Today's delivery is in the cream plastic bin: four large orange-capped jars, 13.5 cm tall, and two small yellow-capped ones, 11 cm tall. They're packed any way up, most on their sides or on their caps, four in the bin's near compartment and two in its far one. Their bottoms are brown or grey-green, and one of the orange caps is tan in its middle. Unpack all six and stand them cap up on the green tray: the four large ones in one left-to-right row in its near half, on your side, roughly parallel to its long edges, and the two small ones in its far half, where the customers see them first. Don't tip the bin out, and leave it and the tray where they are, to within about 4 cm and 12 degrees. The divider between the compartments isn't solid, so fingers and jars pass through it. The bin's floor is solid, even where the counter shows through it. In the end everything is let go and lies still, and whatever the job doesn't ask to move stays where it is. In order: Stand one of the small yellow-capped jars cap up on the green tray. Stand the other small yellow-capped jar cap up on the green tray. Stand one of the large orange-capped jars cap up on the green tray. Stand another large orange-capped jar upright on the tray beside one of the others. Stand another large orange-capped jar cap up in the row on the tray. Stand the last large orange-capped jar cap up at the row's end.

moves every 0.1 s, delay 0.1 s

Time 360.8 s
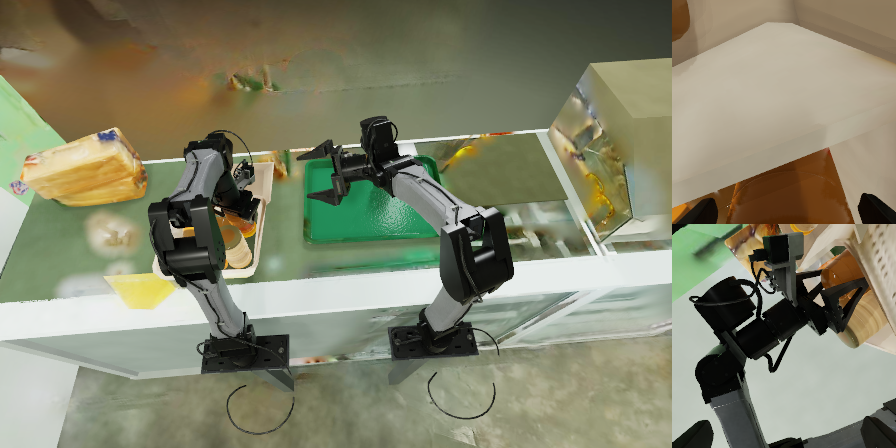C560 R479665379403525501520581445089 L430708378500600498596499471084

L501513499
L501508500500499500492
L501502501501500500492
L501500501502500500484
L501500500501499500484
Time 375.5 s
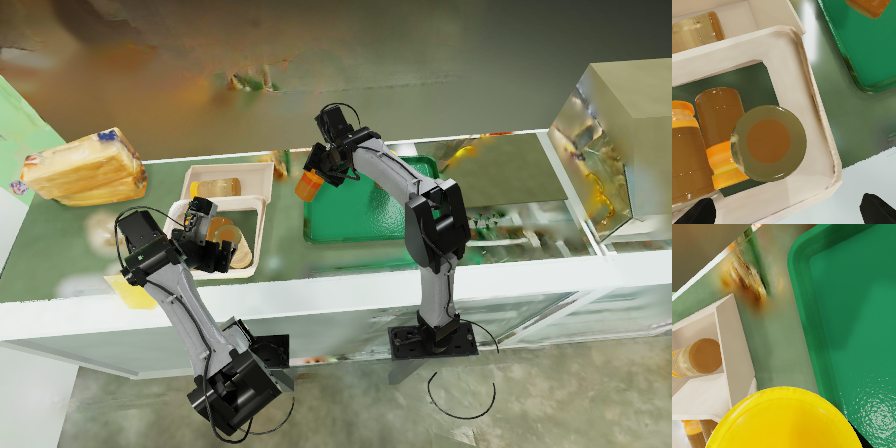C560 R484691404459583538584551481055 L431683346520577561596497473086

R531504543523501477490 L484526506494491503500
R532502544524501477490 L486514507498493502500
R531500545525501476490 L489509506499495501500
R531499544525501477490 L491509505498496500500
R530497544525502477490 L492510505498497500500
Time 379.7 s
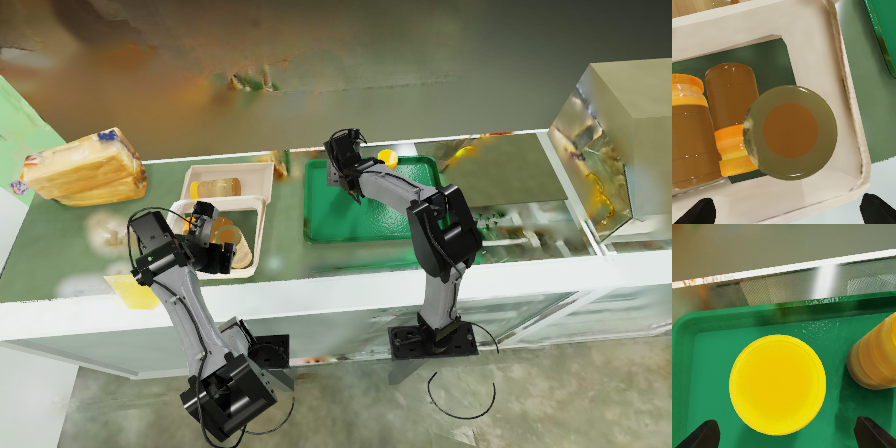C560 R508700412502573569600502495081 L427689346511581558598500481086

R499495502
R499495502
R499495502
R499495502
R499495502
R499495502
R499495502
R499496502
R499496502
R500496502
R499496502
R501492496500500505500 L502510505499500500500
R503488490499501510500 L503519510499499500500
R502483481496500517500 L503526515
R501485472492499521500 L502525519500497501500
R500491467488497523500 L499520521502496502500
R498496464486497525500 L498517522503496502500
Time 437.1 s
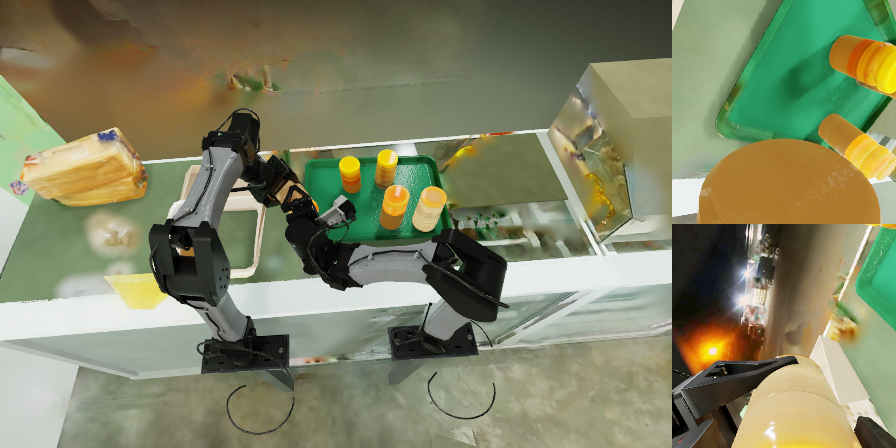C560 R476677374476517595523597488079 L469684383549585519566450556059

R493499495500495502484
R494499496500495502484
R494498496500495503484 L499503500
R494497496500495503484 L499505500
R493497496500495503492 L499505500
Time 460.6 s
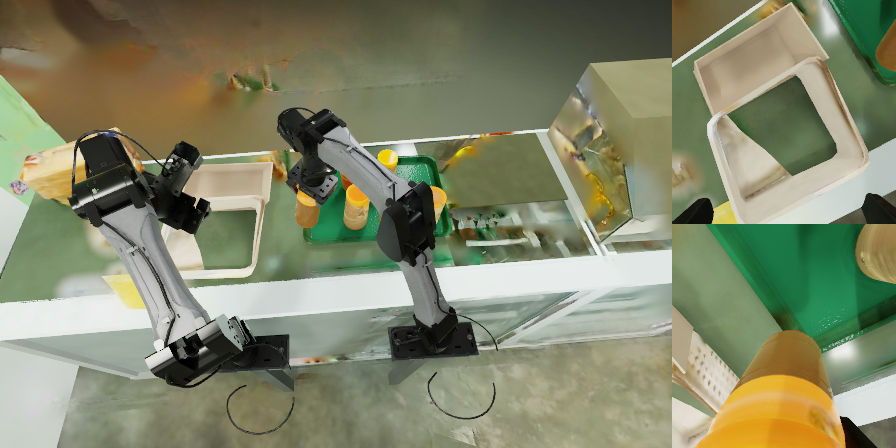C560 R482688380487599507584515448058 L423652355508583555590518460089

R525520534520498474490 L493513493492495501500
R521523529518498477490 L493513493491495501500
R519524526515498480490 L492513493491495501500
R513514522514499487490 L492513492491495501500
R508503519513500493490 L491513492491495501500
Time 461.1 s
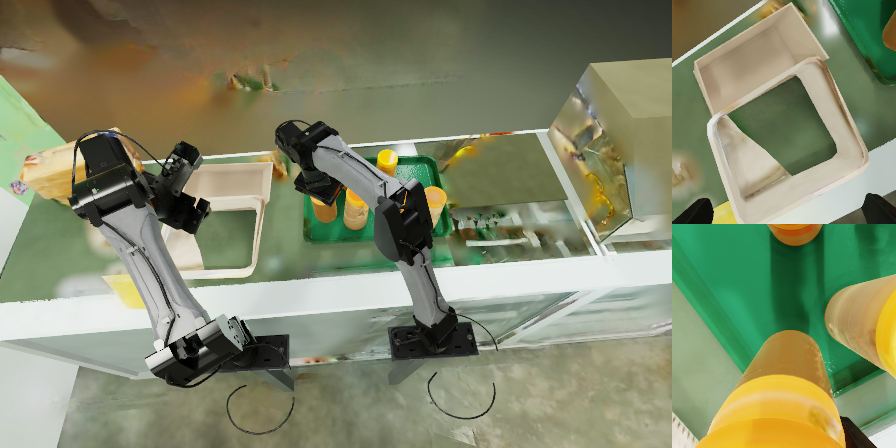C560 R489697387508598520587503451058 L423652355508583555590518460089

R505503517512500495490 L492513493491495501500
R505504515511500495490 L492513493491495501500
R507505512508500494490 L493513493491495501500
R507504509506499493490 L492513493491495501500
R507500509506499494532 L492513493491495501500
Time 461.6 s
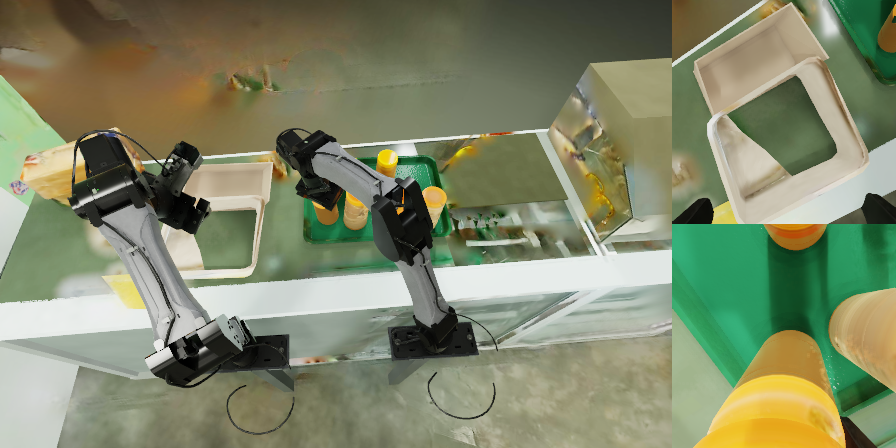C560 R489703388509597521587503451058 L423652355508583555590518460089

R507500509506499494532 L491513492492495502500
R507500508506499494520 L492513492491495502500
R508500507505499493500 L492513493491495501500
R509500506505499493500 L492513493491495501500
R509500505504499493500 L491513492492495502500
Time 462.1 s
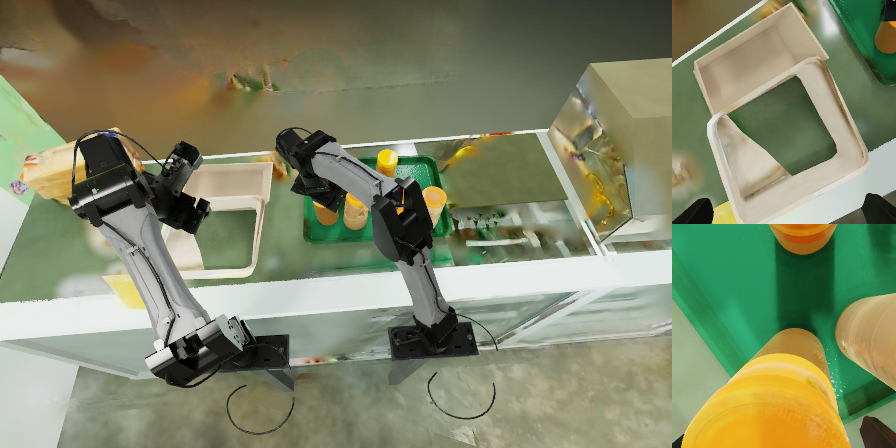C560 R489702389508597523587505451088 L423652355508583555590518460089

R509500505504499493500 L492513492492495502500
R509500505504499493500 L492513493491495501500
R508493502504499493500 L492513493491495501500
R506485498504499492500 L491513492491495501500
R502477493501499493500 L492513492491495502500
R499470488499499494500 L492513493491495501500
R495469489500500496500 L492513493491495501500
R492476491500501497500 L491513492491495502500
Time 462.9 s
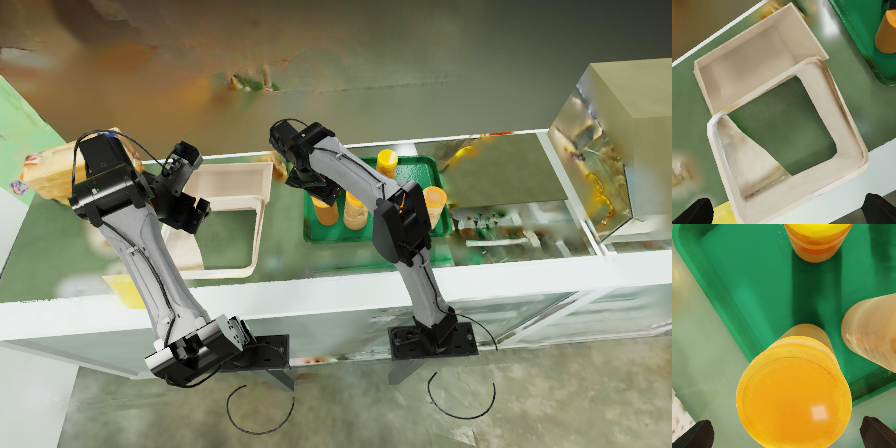C560 R485692389505596528588509453088 L423652355508583555590518460089

R488482493500501498500 L492513493491495501500
R483485497502502501500 L492513493491495501500
R480486499503502503500 L491513492491495501500
R480489500504502504500 L491513492491495502500
R485496500502502502500 L492513493491495502500
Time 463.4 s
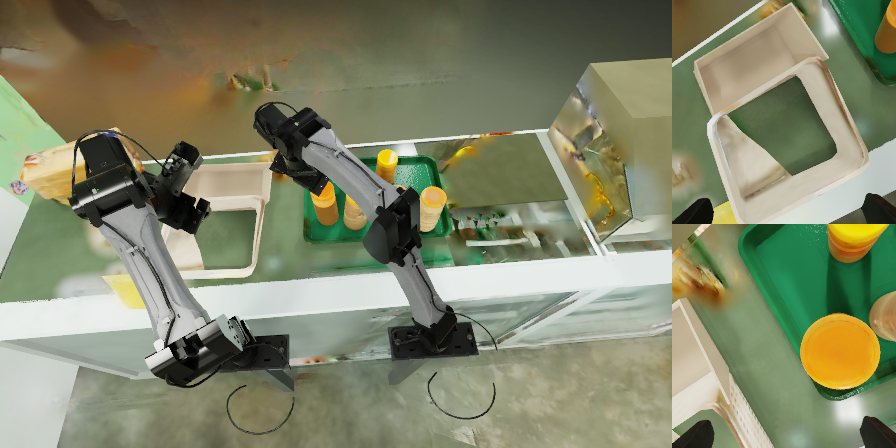C560 R477679390496593536586522454088 L423652355508583555590518460089

R487500501502501501500 L492513493491496501500
R487502503502501501500 L491513492491495501500
R487503503502501501500 L491513492491495502500
R487503503502501501500 L493513493491496501500
R489504502501501501500 L492513493492496501500
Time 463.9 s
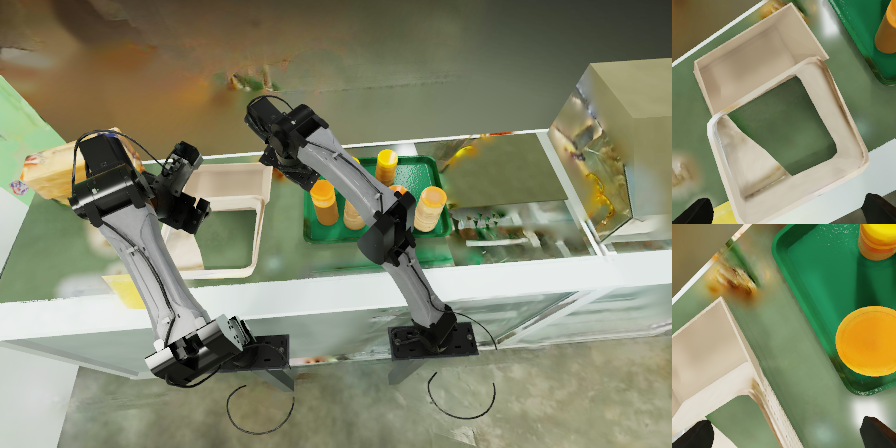C560 R471673391489590541584531456088 L423652355508583555590518460089

R490506502501501500500 L492513493491495501500
R493508502 L493513493491496501500
R494510502 L493513493491496501500
R496511501 L492513493491495502500
R500512500498501497500 L492513493491495501500
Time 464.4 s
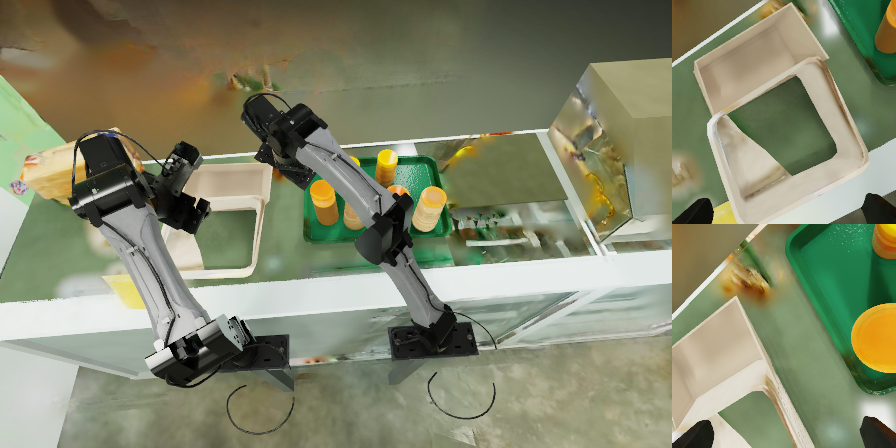C560 R469671391486589543583534457088 L423652355508583555590518460089

R503512499497501496500 L492513492491495501500
R505512497497501495500 L491513492491495501500
R506512497497501495500 L492513493491495501500
R505512498497501496500 L492513493491495501500
R505512498497501496500 L492513493491495501500
R504510499498501496500 L492513493491495501500
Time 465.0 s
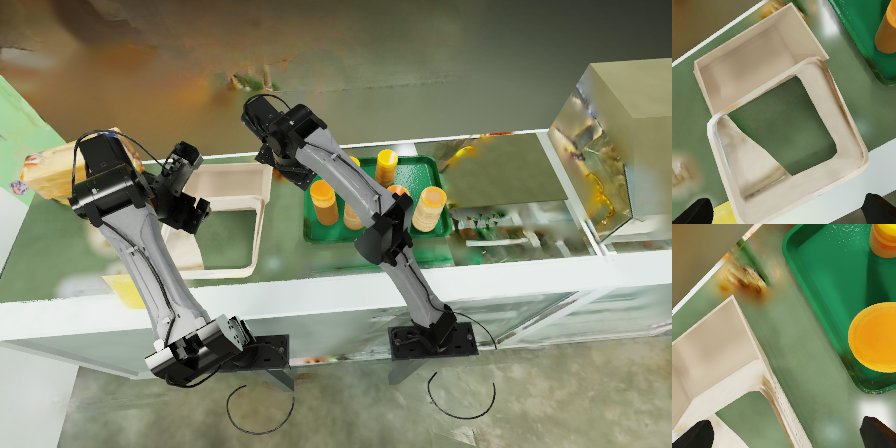C560 R469672391487590542584533456088 L423652355508583555590518460089

R504508499498501497500 L492513493491495502500
R504508499498501497500 L492513493491495502500
R504508499498501497500 L491513492491495501500
R504508499499502497500 L491513492491495501500
R504508499499501497500 L491513493491495502500
R504506500499501497500 L493513493491496501500
R502500501 L492513493491495501500
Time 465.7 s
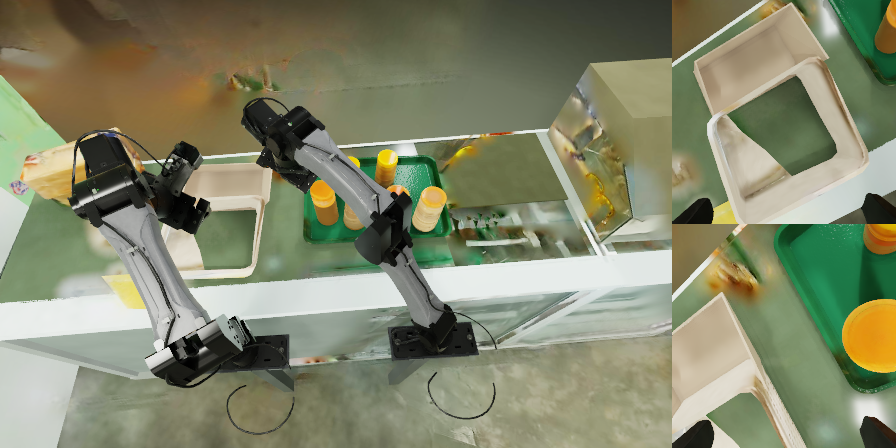C560 R470675390489591540584530456088 L423652355508583555590518460089

R502498501 L491513493491495502500
R502498501 L492513493491495502500
R502499501 L491513493491495501500
R502499501 L491513492491495501500
R502499501 L491513492491495502500
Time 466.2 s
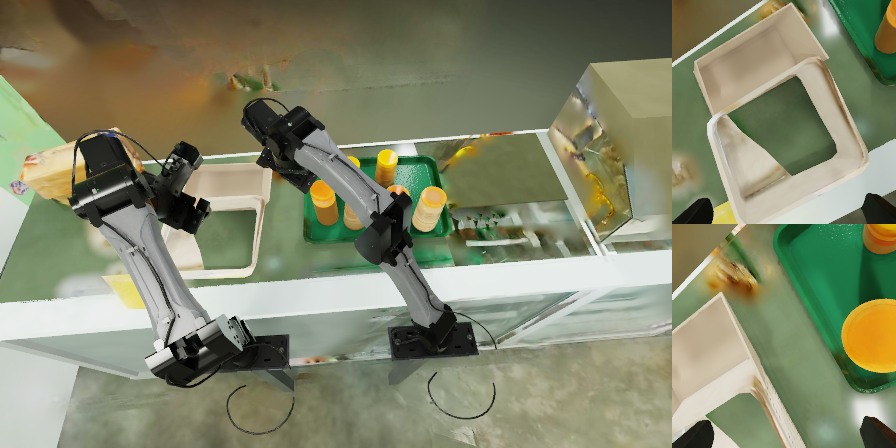C560 R470675390489591540584530456088 L423652355508583555590518460089

R502499501 L492513493491496502500
R502499501 L492513493491495501500
R502499501 L491513493491495501500
R502499501 L492513492491495502500
R502499501 L492513493491495502500
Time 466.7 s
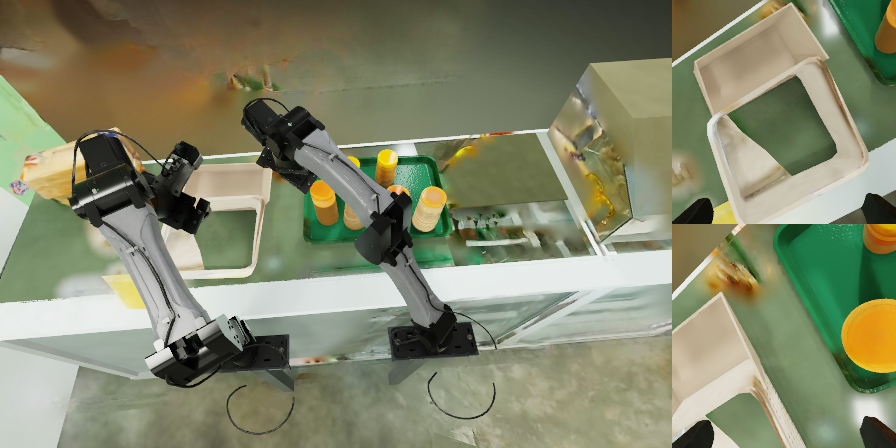C560 R470675390489591540584530456088 L423652355508583555590518460089

R502499502 L492513493491495501500
R502499501 L491513492491495501500
R502499501 L491513492491495502500
R502499501 L492513493491495502500
R502499501 L492513493491495502500
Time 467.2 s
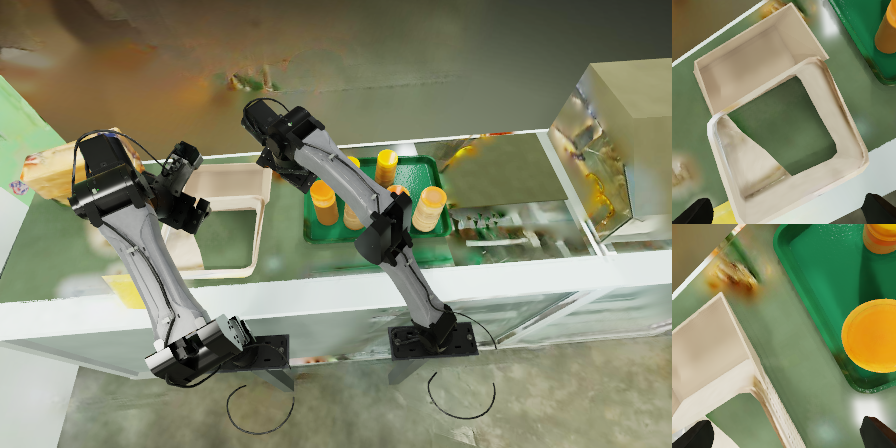C560 R470675390489591540584530456088 L423652355508583555590518460089

R502499501 L491513492491495501500
R502499501 L491513492491495502500
R502499501 L491513492491495502500
R502499501 L492513493492495502500
done
